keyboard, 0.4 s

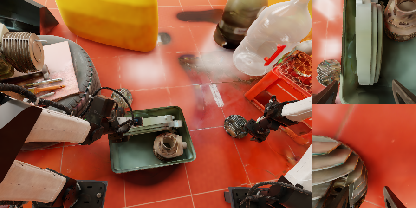R 543 764 239, -2 100 -2, 70 0 -71, 55. L -83 607 224, 46 82 35, 18 30 -94, 83. Camera 797, 6 88 47, 100 -6 0

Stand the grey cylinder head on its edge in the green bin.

R> a4 x30
